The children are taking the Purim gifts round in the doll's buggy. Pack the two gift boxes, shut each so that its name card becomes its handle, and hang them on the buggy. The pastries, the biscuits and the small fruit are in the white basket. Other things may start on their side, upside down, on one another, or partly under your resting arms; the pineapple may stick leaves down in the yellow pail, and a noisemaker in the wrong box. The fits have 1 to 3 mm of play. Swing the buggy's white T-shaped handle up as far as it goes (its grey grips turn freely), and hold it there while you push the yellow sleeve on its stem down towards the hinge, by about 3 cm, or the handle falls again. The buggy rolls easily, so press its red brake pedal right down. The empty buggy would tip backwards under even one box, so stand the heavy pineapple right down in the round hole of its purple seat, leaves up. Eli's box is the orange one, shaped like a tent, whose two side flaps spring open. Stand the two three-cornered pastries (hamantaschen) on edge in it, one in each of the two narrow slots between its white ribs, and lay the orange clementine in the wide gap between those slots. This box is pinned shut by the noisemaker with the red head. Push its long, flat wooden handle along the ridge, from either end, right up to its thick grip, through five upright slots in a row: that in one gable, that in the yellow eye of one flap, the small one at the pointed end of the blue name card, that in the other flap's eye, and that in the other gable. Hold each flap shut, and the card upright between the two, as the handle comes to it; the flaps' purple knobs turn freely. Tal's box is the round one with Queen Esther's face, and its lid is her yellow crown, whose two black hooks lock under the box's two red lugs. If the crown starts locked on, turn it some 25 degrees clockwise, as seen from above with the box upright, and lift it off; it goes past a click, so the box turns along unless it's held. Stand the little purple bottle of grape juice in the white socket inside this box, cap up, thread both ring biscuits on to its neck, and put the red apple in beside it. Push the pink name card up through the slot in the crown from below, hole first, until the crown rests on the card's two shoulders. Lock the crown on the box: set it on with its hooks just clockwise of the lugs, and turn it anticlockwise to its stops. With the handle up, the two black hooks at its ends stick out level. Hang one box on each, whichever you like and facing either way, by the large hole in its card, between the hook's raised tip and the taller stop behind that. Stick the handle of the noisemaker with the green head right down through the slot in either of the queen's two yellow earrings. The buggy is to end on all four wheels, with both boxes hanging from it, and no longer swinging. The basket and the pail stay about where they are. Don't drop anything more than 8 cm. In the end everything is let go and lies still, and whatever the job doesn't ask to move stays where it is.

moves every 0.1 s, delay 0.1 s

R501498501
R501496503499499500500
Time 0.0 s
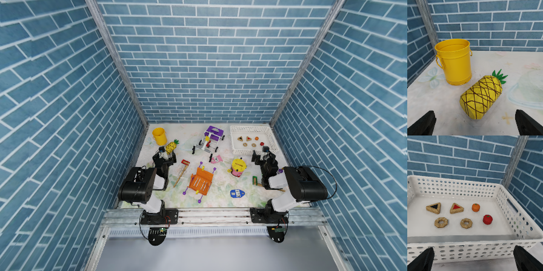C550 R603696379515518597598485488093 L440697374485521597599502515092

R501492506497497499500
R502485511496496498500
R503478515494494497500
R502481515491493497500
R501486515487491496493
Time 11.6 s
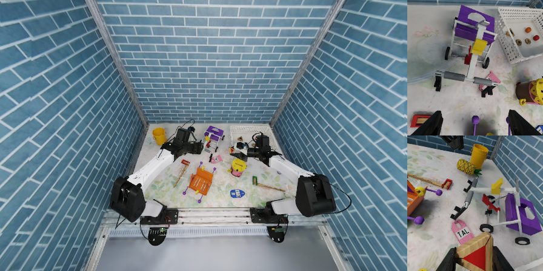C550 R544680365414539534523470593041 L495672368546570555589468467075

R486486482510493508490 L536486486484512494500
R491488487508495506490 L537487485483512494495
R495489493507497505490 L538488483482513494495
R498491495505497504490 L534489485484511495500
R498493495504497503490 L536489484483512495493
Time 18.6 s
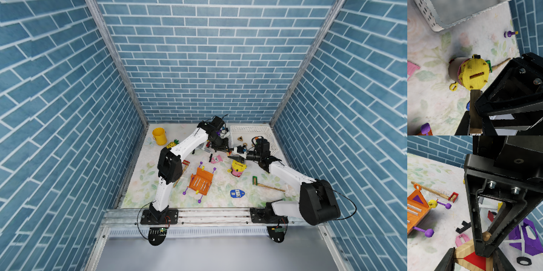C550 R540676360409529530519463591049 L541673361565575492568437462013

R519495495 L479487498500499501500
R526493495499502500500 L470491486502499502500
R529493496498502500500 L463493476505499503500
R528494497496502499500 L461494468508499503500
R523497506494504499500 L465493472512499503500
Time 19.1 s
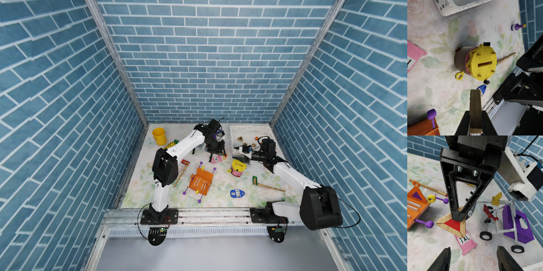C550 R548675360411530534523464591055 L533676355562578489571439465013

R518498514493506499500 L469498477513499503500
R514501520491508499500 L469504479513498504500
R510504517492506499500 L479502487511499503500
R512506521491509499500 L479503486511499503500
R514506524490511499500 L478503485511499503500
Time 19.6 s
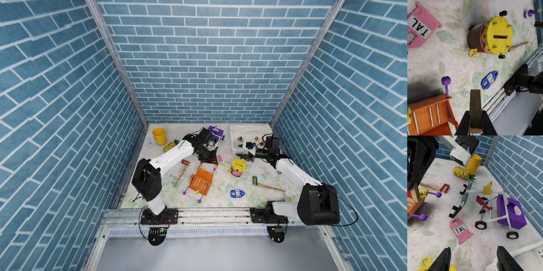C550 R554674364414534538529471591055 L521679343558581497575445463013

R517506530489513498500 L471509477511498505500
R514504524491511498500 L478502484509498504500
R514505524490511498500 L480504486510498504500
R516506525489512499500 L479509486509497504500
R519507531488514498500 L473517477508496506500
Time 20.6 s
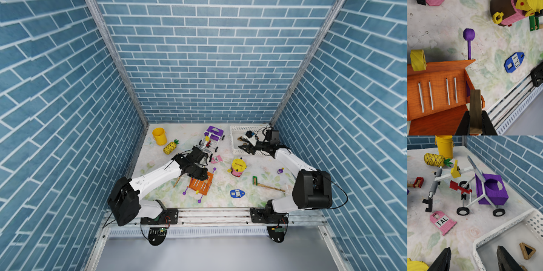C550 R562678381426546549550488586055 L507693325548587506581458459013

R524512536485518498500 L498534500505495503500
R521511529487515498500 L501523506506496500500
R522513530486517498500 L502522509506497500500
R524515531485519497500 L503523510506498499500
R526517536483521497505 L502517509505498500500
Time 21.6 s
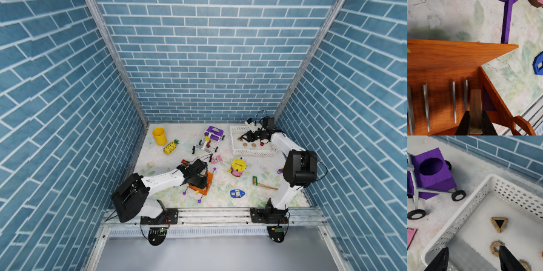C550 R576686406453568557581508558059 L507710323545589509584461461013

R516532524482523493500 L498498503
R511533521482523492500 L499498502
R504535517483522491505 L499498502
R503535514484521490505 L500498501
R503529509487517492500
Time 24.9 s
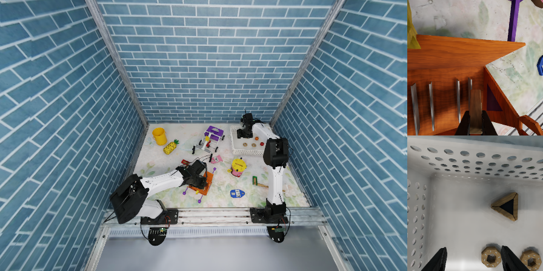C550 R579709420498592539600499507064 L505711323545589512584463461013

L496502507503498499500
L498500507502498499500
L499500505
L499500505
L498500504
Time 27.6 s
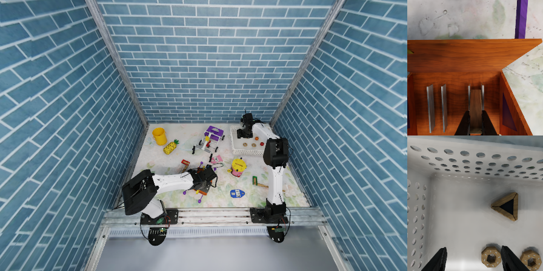C550 R579709420498592539600499507064 L505714325517594530590497456013

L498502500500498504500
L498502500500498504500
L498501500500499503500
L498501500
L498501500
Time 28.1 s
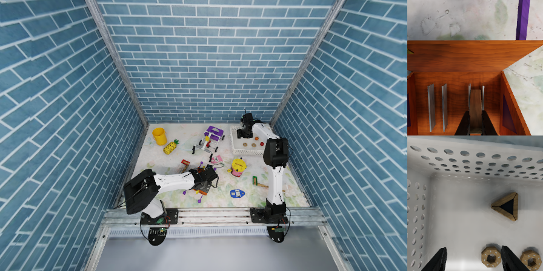C550 R579709420498592539600499507064 L505715325515594530590500457013

L498501500
L498501500
L498501500
hold
L499501500500500501514
L499501500500500501509
R509497506 L500489500500500500505
R519493512500501501500 L503475500
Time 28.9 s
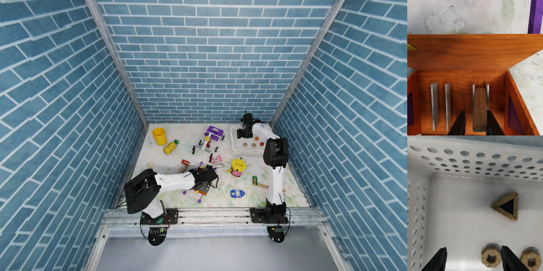C550 R579709420498592539600499507064 L504715325512595531591502458023

R527498519 L503461500
R535504520 L504452499500500497500
R534510516 L502454498
R522518510497498499500 L498463496
R510519506497497499500 L495473495
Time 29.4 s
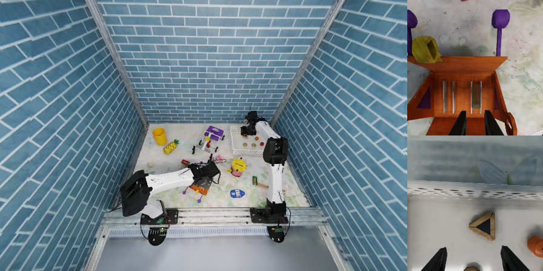C550 R588709429499591542600499504064 L506703326513594532591501458022

R503517505498497500500 L495478495
R501512507 L498480496
R501506507 L500482497
R502503507 L501487497500501497500
R502502507 L502490498500501496500
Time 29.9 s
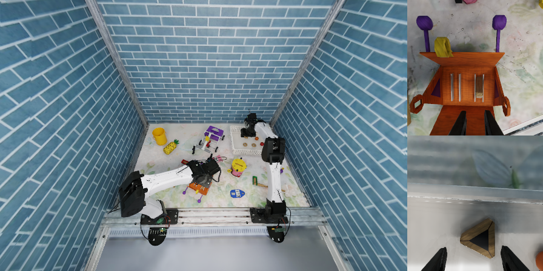C550 R590718430499592538600499505064 L504696325510595530591504458022

R502503507 L503491498501501496500
R502505508 L504492499501500496500
R502505508 L504492499501501495500
R502504507 L504493499500500496500
R503501505 L504495500500500497500
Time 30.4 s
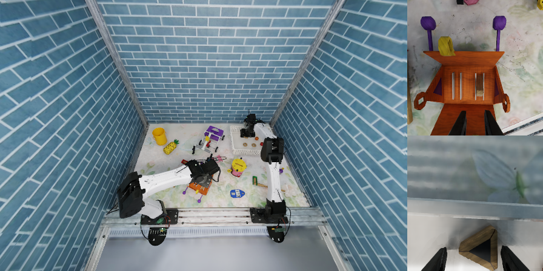C550 R590721432499592538600499505064 L504694325511594531591503458022

R502498505 L504499499
R502497504 L503500499
R502497504 L503500499
R503497503 L503500499
R503497503 L503500500
R503497503 L502500500
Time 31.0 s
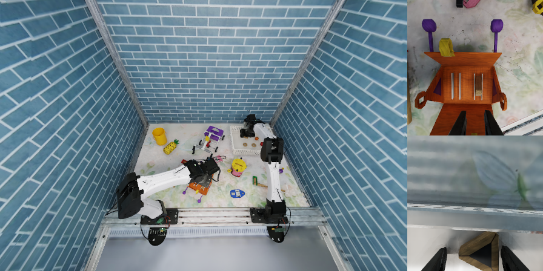C550 R590721432498592539600499505064 L504694325513594531591501458022

R503498502
R502499501
hold
hold
hold
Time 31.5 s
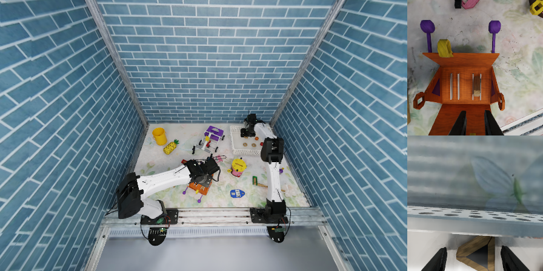C550 R590720433498592540600499506064 L505693325514594531591501458022

R500501499500500500470
R500501499500500500470
R500501499500500500483
R500501498499500500493
R500501498499500500493
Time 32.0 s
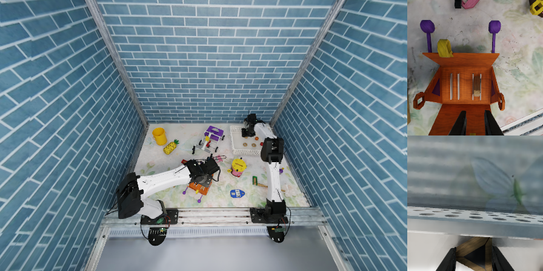C550 R590720433498592540600499506041 L505693325514594531591501458022

R500501498499500500493
R500501498
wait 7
R500489499 L503493506498501498500
R500476499 L505485512495501496500
R492459491503496501490 L511472520491503492500
R483445485507492502490 L512464525487505490500
R476446474510488504490 L513463522486508490504
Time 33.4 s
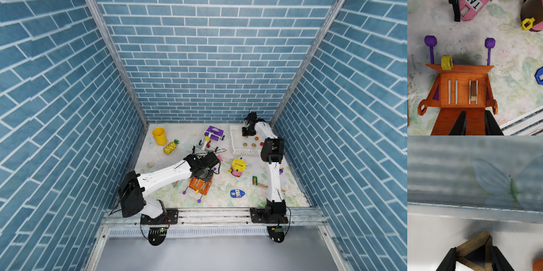C550 R590717431497593537600500507041 L508687331519594528591493460022

R472438478517486505490 L512467516485510490500
R471440486521486506490 L510475508485510492500
R468445490523485506490 L510476507484510492500
R467451490523484507490 L512475509484510492500
R469456490521484506490 L511476509485509492500
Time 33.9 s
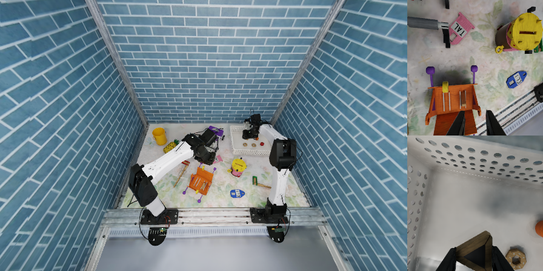C550 R584706416487589543598505521041 L514672343534593514587474458025

R468452489522484507490 L514481508485509491508
R467449489523484507490 L516487506484509491508
R468451487521485507490 L517490505484508491500
R467451485522484507490 L517498503486507492500
R466453483522483507490 L517504500487507493500
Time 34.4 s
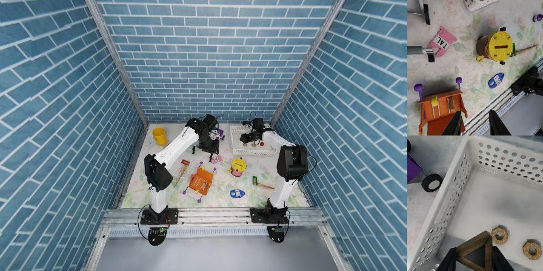C550 R575698406472581551592508538041 L521664352546589500581459458033

R469458483520484506490 L515506497489506494500
R468458483521484507490 L510504497492505496500
R467459481522483507490 L503502496495503497500
R470463482520485507490 L500499495497503498500
R468461480522484507490 L499498496498502498500
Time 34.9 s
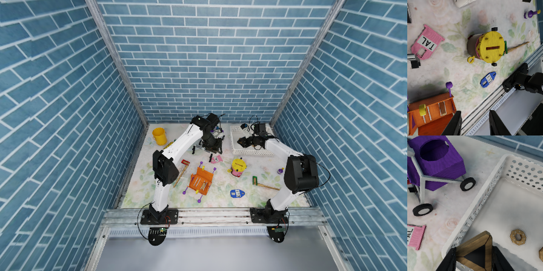C550 R566691395458571556584507554041 L526666354549587490577452459033

R466461479523483508490 L498499496498502498500
R470465481521485507490 L498499496498502498500
R469464479522484507490 L499499497
R468465477523483508490 L499500497
R472468479520485507490 L499500497
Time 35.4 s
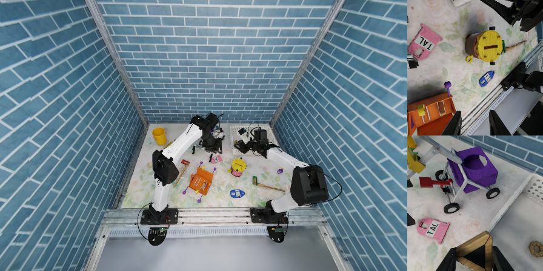C550 R557687385444559558573504568041 L525666353550586489576450459033

R469469477521484507490 L499500498
R468469476523483508490
R472473478521485507490
R472472476522484507490
R470471475524483508490
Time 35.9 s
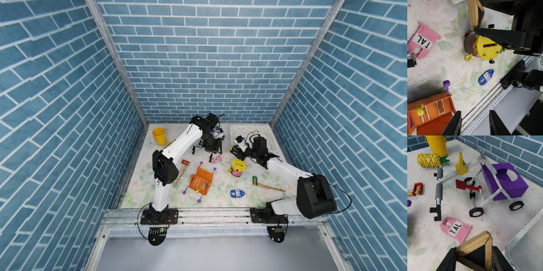C550 R548685373431548554560498580041 L525666353551585487575449458033

R474473478521486507490
R472473475522485508490
R472471475523485508490
R475473476521486508490
R476473477520487508490
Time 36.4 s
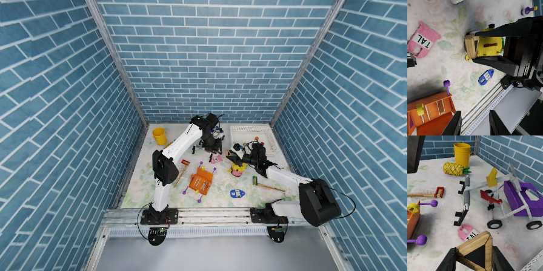C550 R540685363420536547547488588041 L525666353550585487576449459033

R480472481520488508490
R481474481519489507490
R483474484517490507490
R485475487516492506490
R487476488514493506490
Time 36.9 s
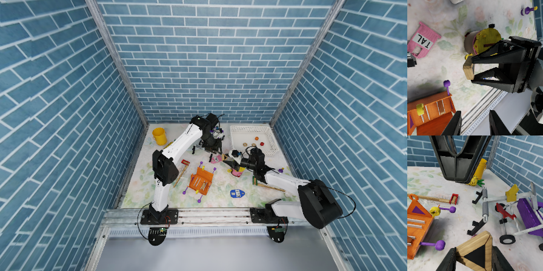C550 R534684356413527541536480591041 L525666353550585487576449459033

R489478489513494505490
R490479489512495505490
R490480489511495505490
R491481489511495505490
R492480492510495505490
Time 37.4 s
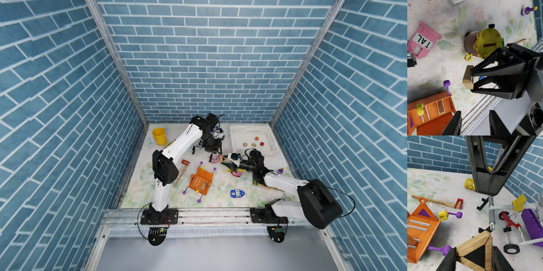C550 R531683352410523538532475591041 L525666353550585487576449459033

R494481494509496505490
R495481496508497504490
R496483496508498504490
R496484496507498503490
R496484496507498503490
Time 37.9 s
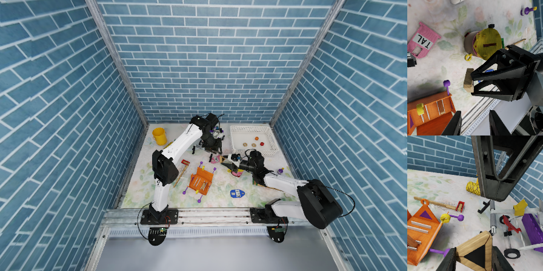C550 R530682351409520536530472591041 L525666353551585487575449458033

R497486497506498503490
R498489499504499503490
R499494500
hold
hold
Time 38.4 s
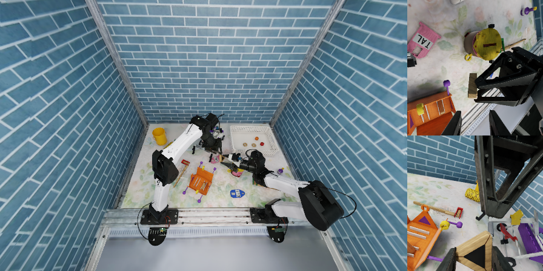C550 R529678351408515536530468590041 L525666353551585487575449458033

hold
hold
hold
hold
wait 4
L504508498498500501500
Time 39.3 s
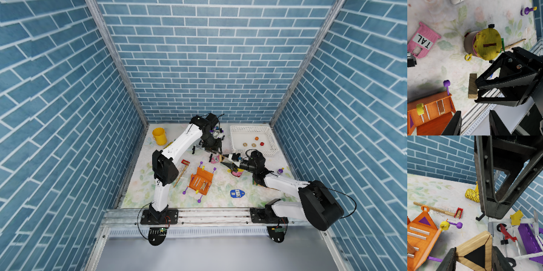C550 R529678351408515536530468590041 L525666353551585487575449458033

L507514497
L508515497497500501500
L510514498
L512510499
L513511498
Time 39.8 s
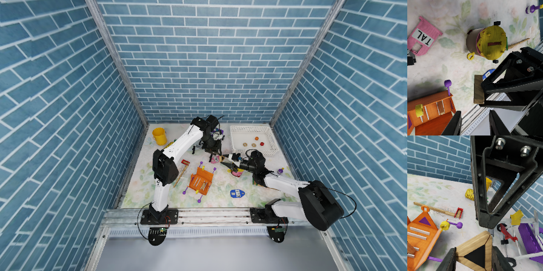C550 R529678351408515536530468590041 L525670352549586486577449461033

L512509498
L511507498
L510508498
L511509498
L511507498
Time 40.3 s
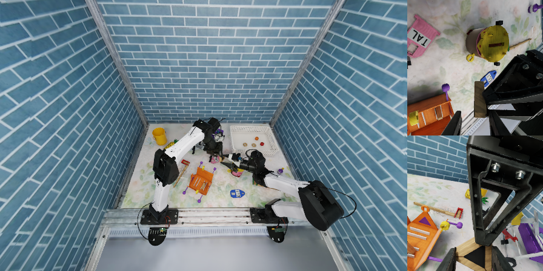C550 R529678351408515536530468590041 L527673352549586485577449462033

L510504498
L508502499
L506501499
L505501499
L505501498
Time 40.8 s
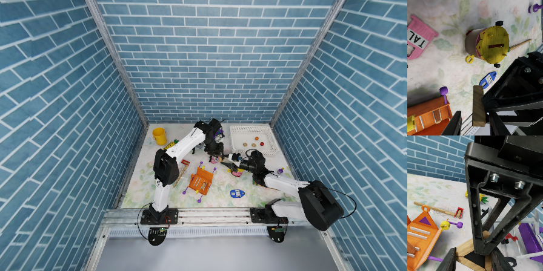C550 R529678351408515536530468590041 L529675352550586485577449461033

L505501498
L504501498
L503500499
hold
hold
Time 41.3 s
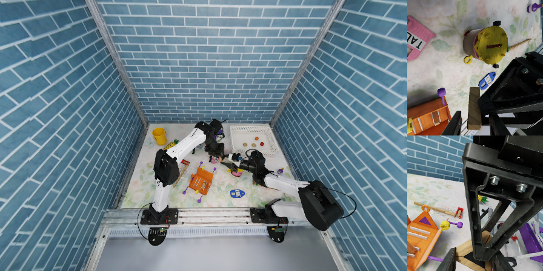C550 R529678351408515536530468590041 L530675351550585485576449460033

hold
L500500500500500500476
L500500500499500500476
L500500500499500500487
hold
hold
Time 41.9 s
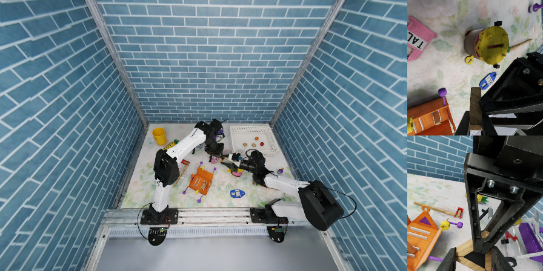C550 R529678351408515536530469590041 L530675351549586486577449460013

hold
L501500500499500499504
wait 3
R500500500500500499515
R500501500500500499515
R511499497500500499511 L494491501500500500500
R522496494 L485483503502499502500
R534496496499502499500 L475481496506499507500
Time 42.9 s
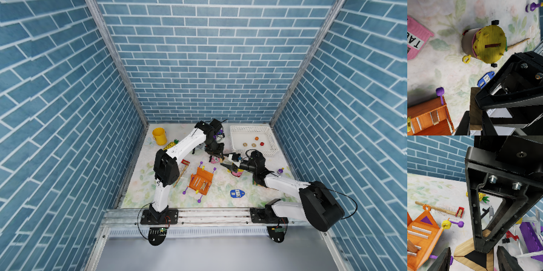C550 R530678350408516536530469590055 L530673351550585485576448461013

R542498501497504497500 L466484489510499513500
R532504501495502497500 L467490487510500514500
R527508509492503495500 L465491485512500515500
R525509518490504495500 L466496485513500516500
R528505528490507494500 L466501485513500517500
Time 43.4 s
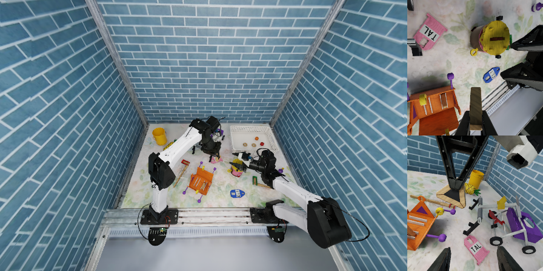C550 R543676351411518541535470589055 L523667348545589492580456459013

R529504532490508494500 L465503487514499518500
R529506532489509494500 L465504489515498518500
R529507531489509494500 L465505491515497518500
R530507531489509494500 L466510492515497518500
R532507533489510493500 L467514494515497518500
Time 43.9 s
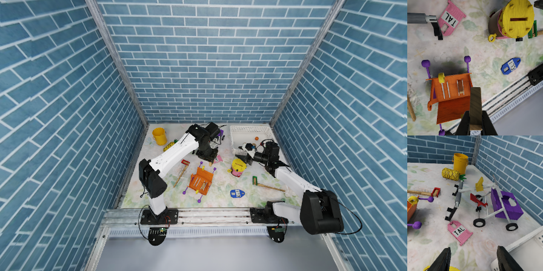C550 R555677365419530550545478586055 L513668340527596503585477453013

R533507533489511493500 L469516496515496517500
R534508533489511493500 L471520498517496516500
R534509533488512493500 L472523500518496516500
R534509533488512493500 L473524501518496515500
R535510533488512492500 L475527504519496515500
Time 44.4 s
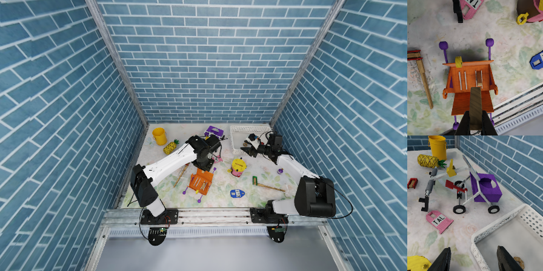C550 R565678377428541556554484582055 L505675334511599513588497452013

R536510533488512492500 L476530505519496515500
R536511531488512492500 L477531505519496514500
R537513531488512492500 L478531505519496513500
R538515530487512492500 L478531506520496513500
R538516529487511493500 L479529507519497512500
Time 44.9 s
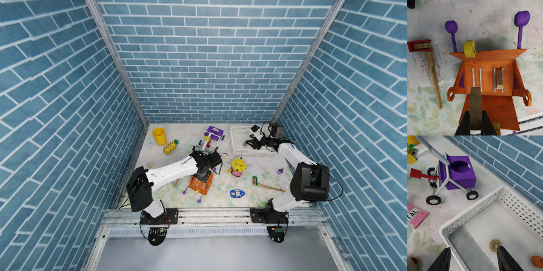C550 R578680392442555560566489575055 L498692329492596526586520453013

R538518528486511492500 L483527509517497509500
R538521527486510492500 L487525511515497506500
R537522526486510492500 L490524511513497505500
R538526524485509492500 L492523510511498504500
R539528522484509492500 L493523510510498504500
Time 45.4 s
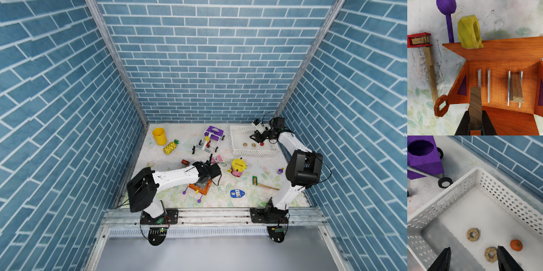C550 R590684405455568558574492567055 L494704328484592536585531457013

R538529520484508492500 L493522509508499504500
R537533517483507492500 L493514509508499504500
R536536514483506492500 L493507508507499504500
R535538512483506492500 L492502508507499504500
R533537508484505493500 L490501506506500505500
